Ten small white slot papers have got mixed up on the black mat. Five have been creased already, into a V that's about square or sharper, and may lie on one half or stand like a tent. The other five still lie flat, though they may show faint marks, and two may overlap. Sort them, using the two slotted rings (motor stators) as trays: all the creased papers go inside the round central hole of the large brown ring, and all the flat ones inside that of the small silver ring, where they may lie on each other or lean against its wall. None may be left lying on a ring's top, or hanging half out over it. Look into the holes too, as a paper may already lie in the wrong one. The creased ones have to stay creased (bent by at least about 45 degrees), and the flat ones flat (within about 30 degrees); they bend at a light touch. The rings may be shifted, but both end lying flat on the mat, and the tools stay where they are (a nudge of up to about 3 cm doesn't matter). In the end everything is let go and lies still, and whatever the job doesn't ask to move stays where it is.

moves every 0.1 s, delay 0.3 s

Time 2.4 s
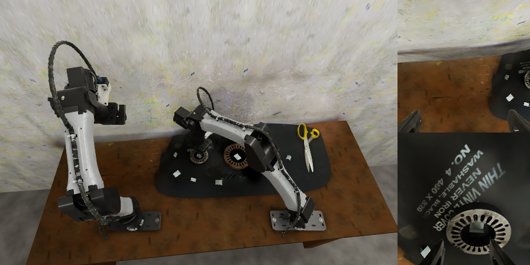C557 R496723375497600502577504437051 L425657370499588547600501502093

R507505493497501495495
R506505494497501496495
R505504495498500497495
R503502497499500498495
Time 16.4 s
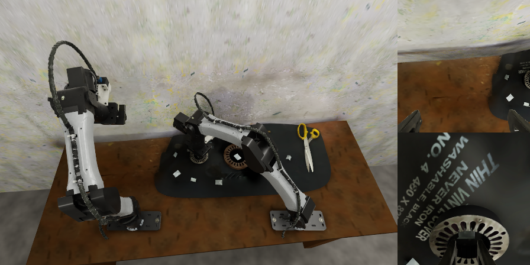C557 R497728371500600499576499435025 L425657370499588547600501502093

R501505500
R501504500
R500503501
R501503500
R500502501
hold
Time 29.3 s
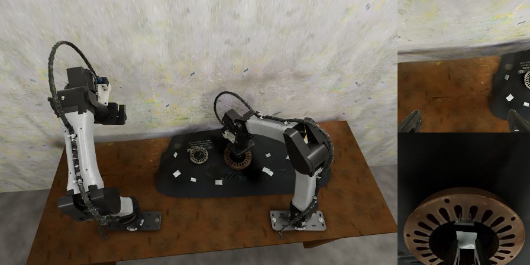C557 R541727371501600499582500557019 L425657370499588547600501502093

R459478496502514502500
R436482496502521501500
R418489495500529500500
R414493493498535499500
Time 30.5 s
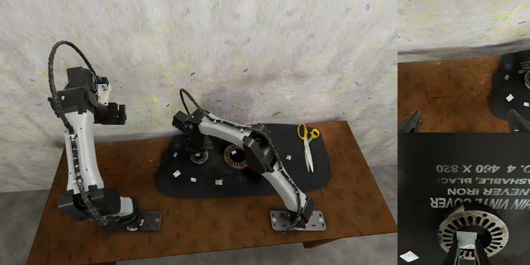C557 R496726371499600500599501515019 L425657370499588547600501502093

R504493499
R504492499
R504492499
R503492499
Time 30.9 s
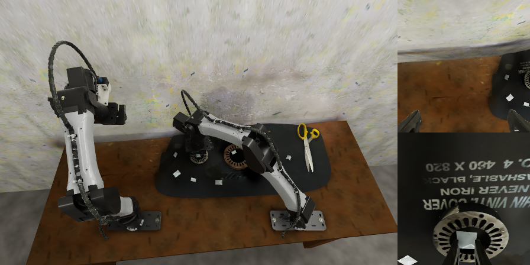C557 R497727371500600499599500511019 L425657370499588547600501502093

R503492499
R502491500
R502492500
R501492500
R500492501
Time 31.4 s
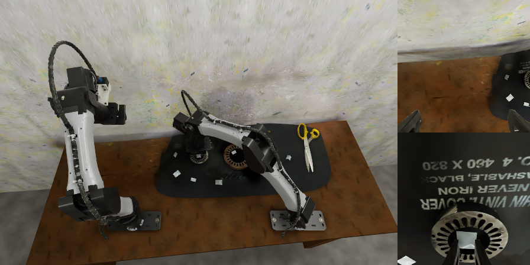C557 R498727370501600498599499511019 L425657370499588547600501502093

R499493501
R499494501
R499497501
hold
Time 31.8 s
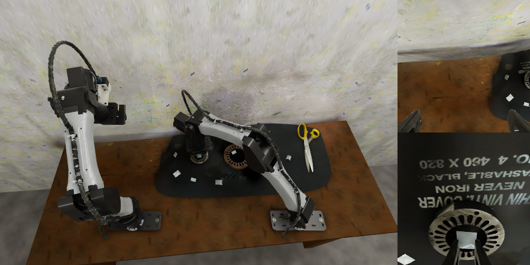C557 R498726370501600498599499511019 L425657370499588547600501502093

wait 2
R501504500
R503509500
R503513500
R500514501
R497510502
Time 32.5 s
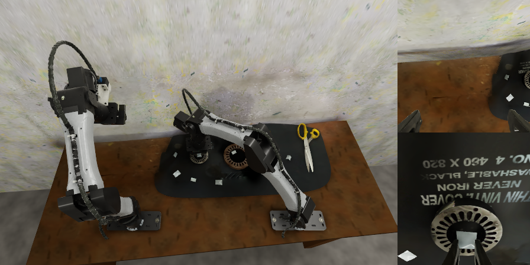C557 R498725370501600498599499511019 L425657370499588547600501502093

R496510502
R496510503
R497508502
R498508502500500500514
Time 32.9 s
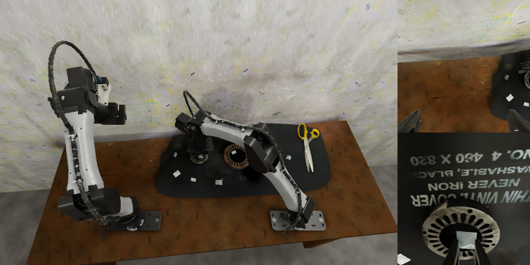C557 R500727370501600498599499510019 L425657370499588547600501502093

R498508501500500500506
R498502501
R502496500
R502485500
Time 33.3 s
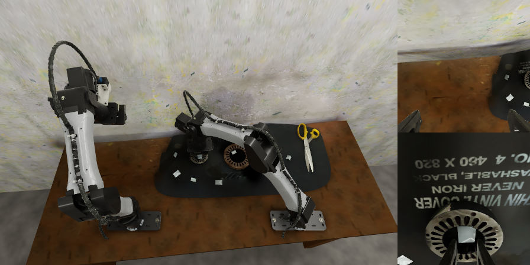C557 R499727370499600499599501510027 L425657370499588547600501502093

R501474501
R499475492500503498500
R499481481500506498500
R496492455499514497513
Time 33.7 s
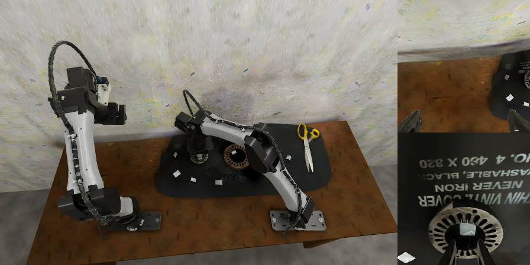C557 R498725370499600499599501510026 L425657370499588547600501502093

R490496435499521497513
R485500428500523498507
R482504434502525500500
R488510460502521501500
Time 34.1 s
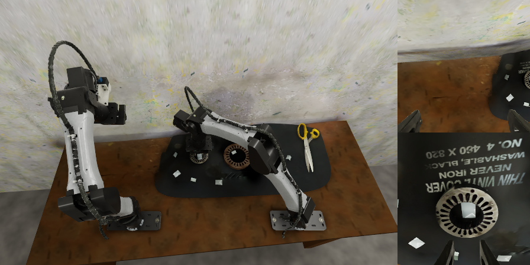C557 R498720365500600498600500502034 L425657370499588547600501502093

R493513481502516502500
R495511498502511502500
R496507502502507502500
R495502503502504502500
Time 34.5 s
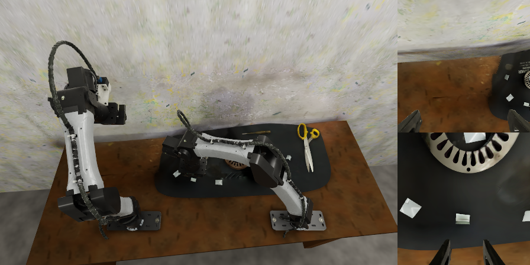C557 R493721343503600497599497486038 L425657370499588547600501502093

R498502502
R499502501
R500502501
hold
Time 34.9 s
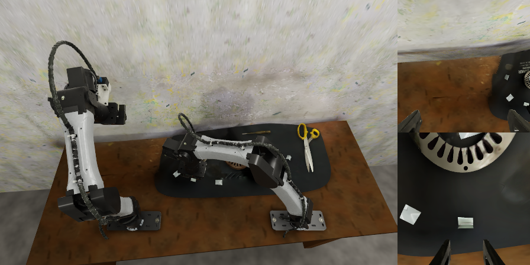C557 R492723343501600498598499478038 L425657370499588547600501502093

hold
hold
hold
hold
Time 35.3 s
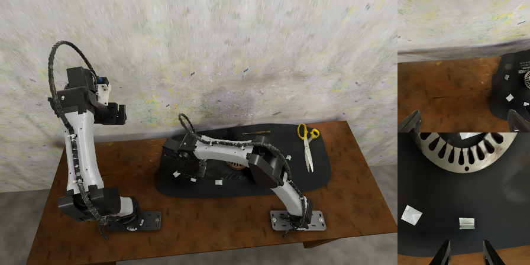C557 R492723343500600498597499478038 L425657370499588547600501502093

hold
R501504500
R501508500
R501514499500501500500
R500517500
R499516500
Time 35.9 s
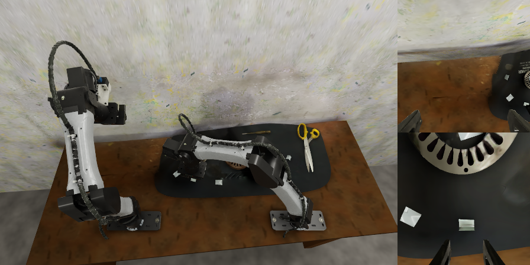C557 R492724343501600499597499477038 L425657370499588547600501502093

R497514501
R496510501
R496509501
R498508500500500499495
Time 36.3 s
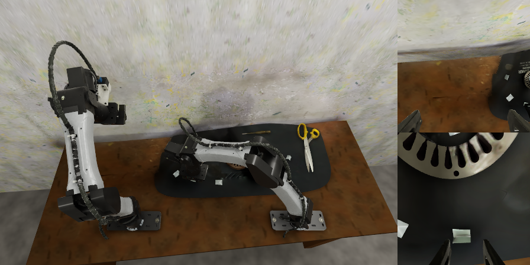C557 R494728343501600498597499477038 L425657370499588547600501502093

R500507500500500499495
R501507500499500498495
R501508500499500498495
R501507499499500498495
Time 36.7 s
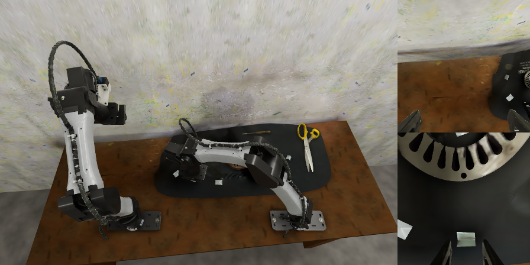C557 R492729343499600499597501476035 L425657370499588547600501502093

R501507499499500498495
R501507499499500498495
R501507499499500498495
R500505500500500499495
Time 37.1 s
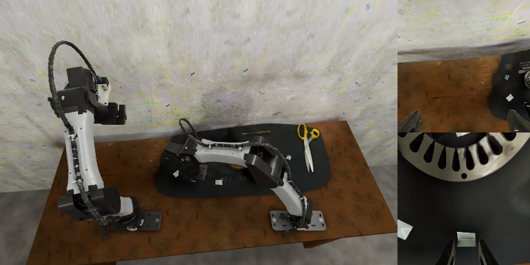C557 R492729343499600499597501476028 L425657370499588547600501502093

R499501500500500500495
R499499500500500500495
R499499500500500500495
R499499500500500500495
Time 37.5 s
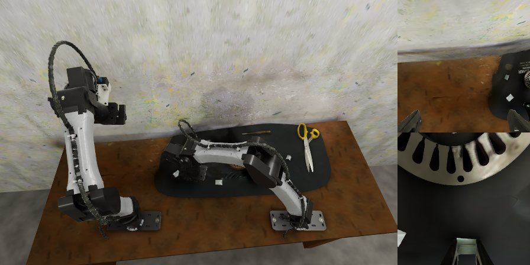C557 R493731343501600499597499476021 L425657370499588547600501502093

R500499500500500500495
R501500500500500500509
hold
R501493500
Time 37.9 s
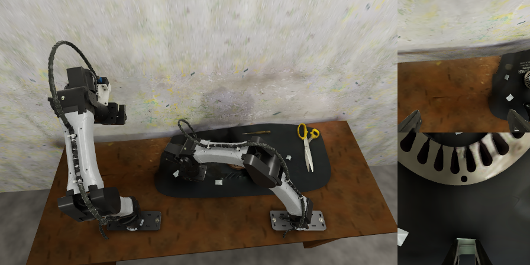C557 R492731343500600499597499476020 L425657370499588547600501502093

R501486500
R504473501500498500500
R507463503500497500500
R524464511500488500500
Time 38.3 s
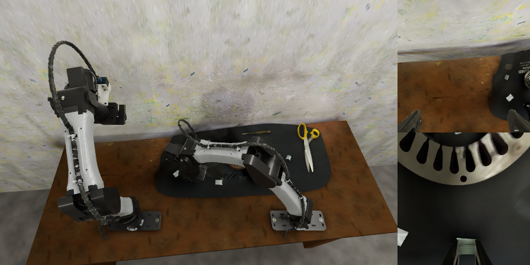C557 R493730343501600499597499476020 L425657370499588547600501502093

R540467519500480501500
R558473528501471502500
R568480532501464502500
R568487534501458503500
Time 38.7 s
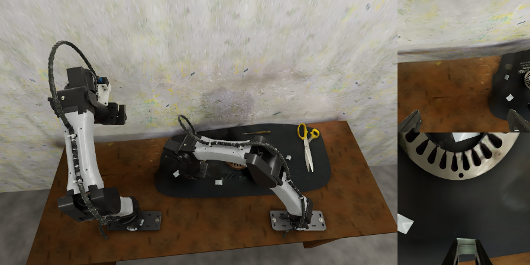C557 R495725344503600498598497481020 L425657370499588547600501502093

R564490535502454505500
R561492536502452506500
R560492536502451506500
R550496532503455506500
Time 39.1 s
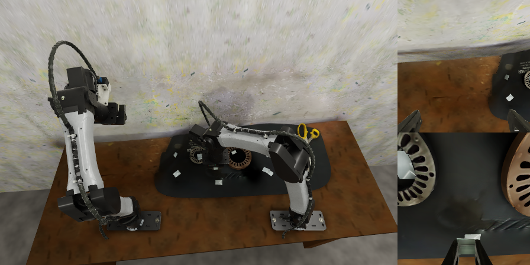C557 R519721354505600496600495507020 L425657370499588547600501502093

R542500526503459505500
R524506516503469505500
R510509509504478505500
R499507505504485505500
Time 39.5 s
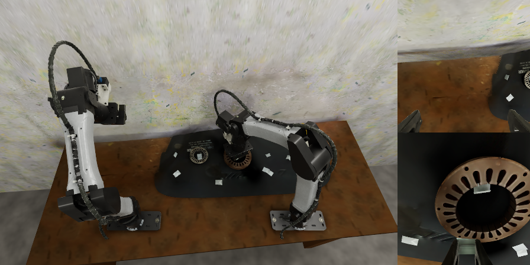C557 R540721364504600495591498542020 L425657370499588547600501502093

R496503504504490505500
R495499504504494505500
R496498503503496504500
R497497501502497503500
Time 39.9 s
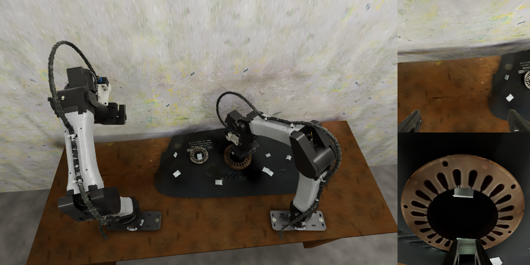C557 R545725366504600496581499559020 L425657370499588547600501502093

R497497501502497503500
R497496500502497503500
R497497500502498503500
R498496500501499503500
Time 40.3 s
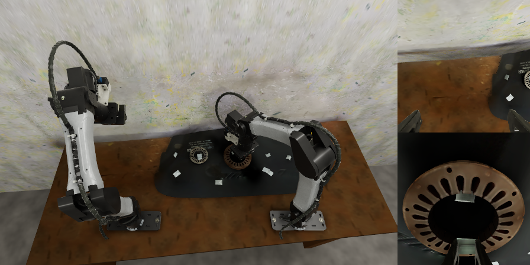C557 R545725367503600497579499561020 L425657370499588547600501502093

R498496501
R498497500
hold
hold
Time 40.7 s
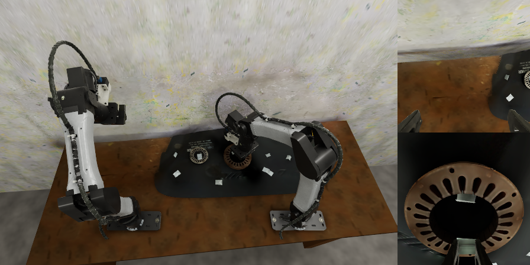C557 R545725367502600499578499563020 L425657370499588547600501502093

hold
R499506499
R498511499
R499515499
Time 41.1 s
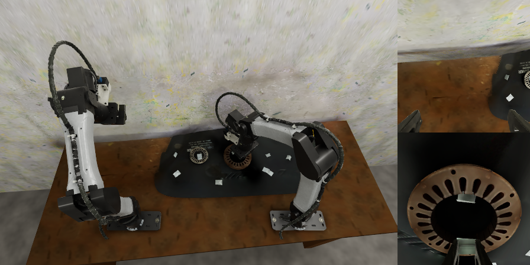C557 R545724367501600500578499563020 L425657370499588547600501502093

R499518500
R499515500
R499512500
R499510500499500499514
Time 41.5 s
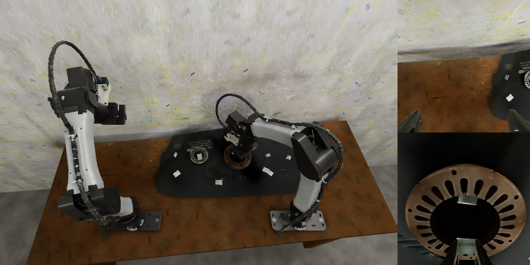C557 R544726367500600500578500563020 L425657370499588547600501502093

R500510499498501498506
R501503498498501498500
R502496498498501498500
R502481499
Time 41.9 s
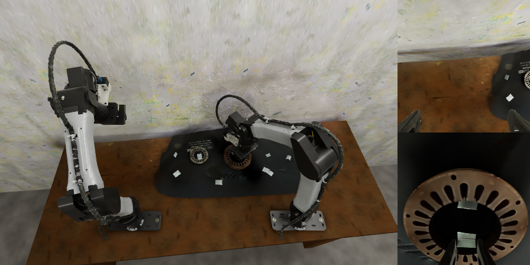C557 R544727368499600501578500563027 L425657370499588547600501502093

R501468500
R506467502500502499500
R513470503501504500500
R533480504500508499512
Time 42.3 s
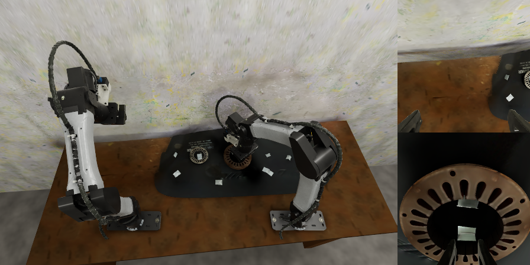C557 R544727367501600499578500563026 L425657370499588547600501502093

R550486508500513499512
R564492510500515499507
R569494509499516499500
R560497509500513499500
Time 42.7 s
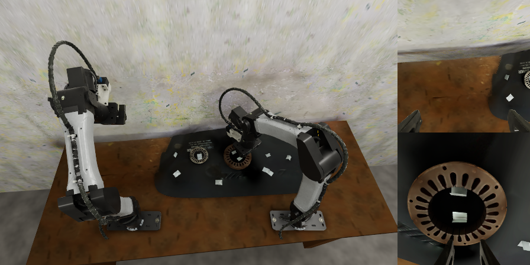C557 R549720369500600500581500559034 L425657370499588547600501502093

R549500508500510500500
R529505503501504500500
R515507502
R504505503
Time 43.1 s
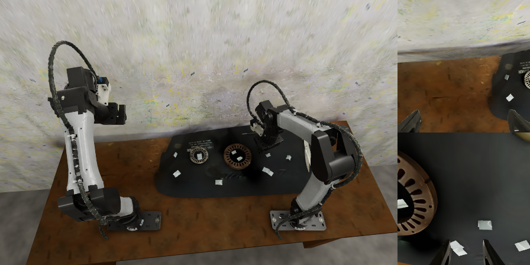C557 R570720373501600498591500541038 L425657370499588547600501502093

R501501504503499500500
R500499504
R500498502
R501498501
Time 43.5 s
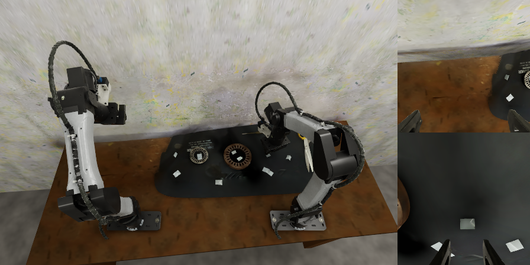C557 R576723373501600497593500538038 L425657370499588547600501502093

R501498501
R501498501
R501498500
R501498500
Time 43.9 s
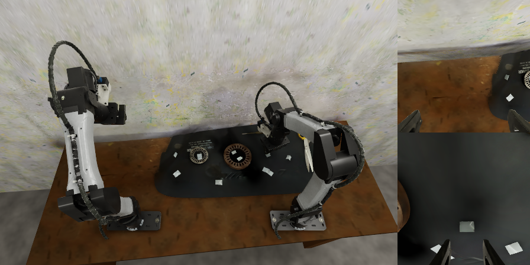C557 R576723373500600499592500538038 L425657370499588547600501502093

R501498500
R500498501
R500498500
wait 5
R501505499
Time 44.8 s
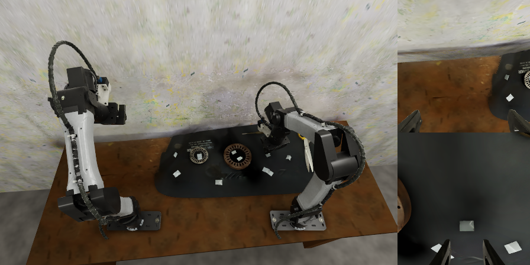C557 R576723373500600499592500538038 L425657370499588547600501502093

R501509499
R501515499
R500518501
R500518502
R499518504
R499515504
R499514503
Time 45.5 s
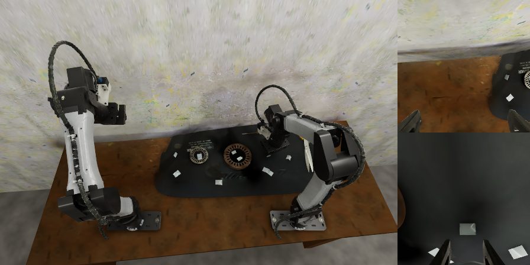C557 R576726372500600499592500538038 L425657370499588547600501502093

R500511501498501500495
R500509501498501500495
R500508500498500500495
R500508499498500500495
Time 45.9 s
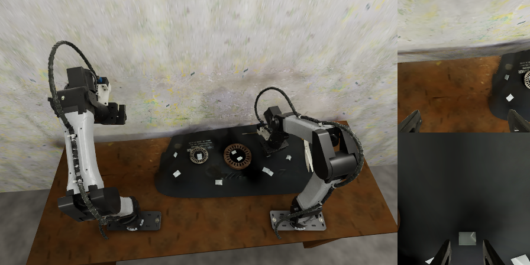C557 R576728373500600501592500539037 L425657370499588547600501502093

R501508499498500499495
R501507499498501499495
R501504499498501500495
R500501500499501500495
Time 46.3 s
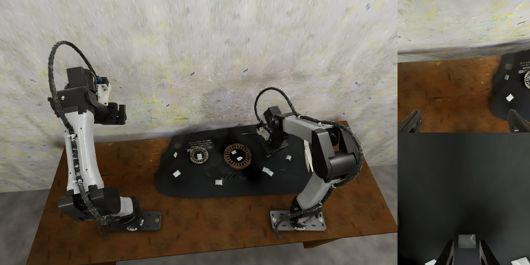C557 R576729373500600501592500539029 L425657370499588547600501502093

R500500501500500500495
R500499501500500500495
R500499501500500500495
R500499501500501500495
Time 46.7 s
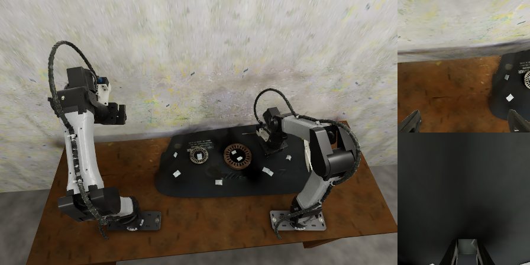C557 R576731373500600499592500539022 L425657370499588547600501502093

R500499501500500500495
R500499501500500500495
R500492501500500500495
R500485501500500500509
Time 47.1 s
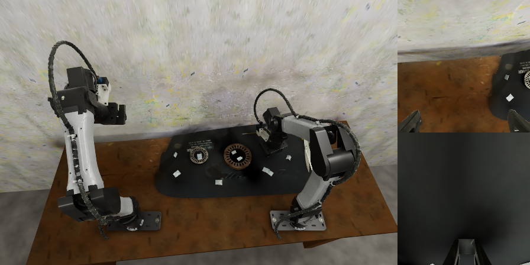C557 R576731373500600499592500539019 L425657370499588547600501502093

R496472500
R493462499500499500500
R475463498501495500500
R458468496501491500500
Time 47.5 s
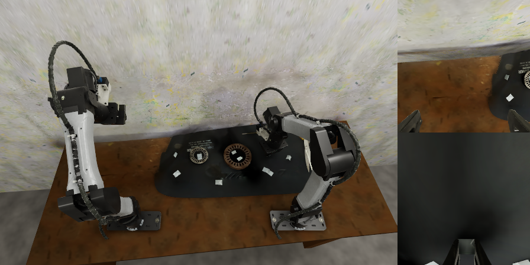C557 R576729373500600499592500539019 L425657370499588547600501502093

R439480492500487500500
R430489492499486500500
R438502493498488499500
R448509494498491499500
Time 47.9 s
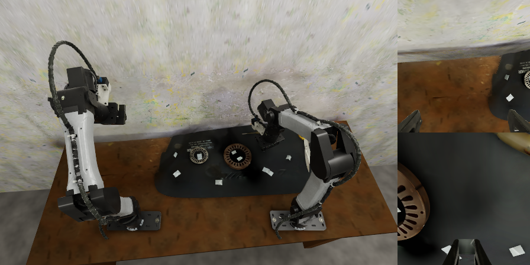C557 R567720375500600500589500545019 L425657370499588547600501502093

R470513495499496499500
R483514498
R493510501
R495508501
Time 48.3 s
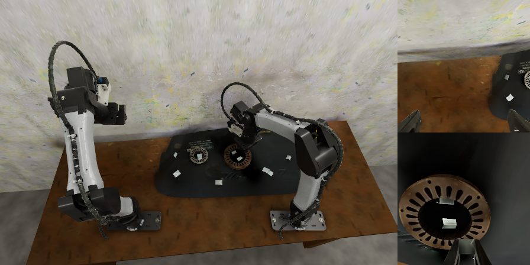C557 R547721373501600499580500560019 L425657370499588547600501502093

R497506500
R499505498
R499504498
R500504497
